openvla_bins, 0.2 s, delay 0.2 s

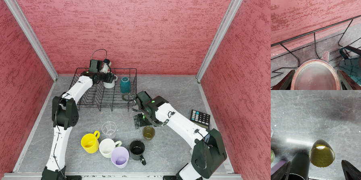R 58 184 807, -8 49 87, 98 -13 16, 94. L -186 -98 1050, 31 -10 95, 92 30 -27, 73. Camera 879, 1 -63 -78

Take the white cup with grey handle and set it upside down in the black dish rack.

128 128 128 128 128 128 239 128 127 128 128 128 128 82
